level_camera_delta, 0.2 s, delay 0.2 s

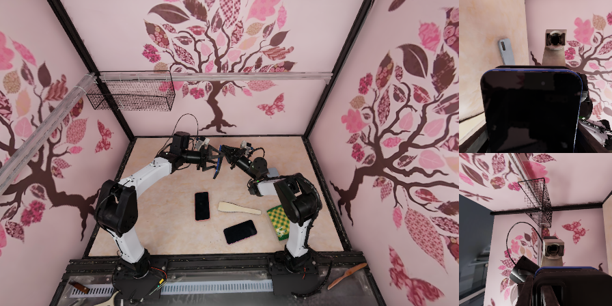R -21 632 550, -78 -27 57, -30 95 4, 6. L -46 662 505, 94 32 12, 33 -94 -5, 74. Camera 893, 0 77 64, 100 0 0

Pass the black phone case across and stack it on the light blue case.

R501498499500501502515 L503498498499500501488
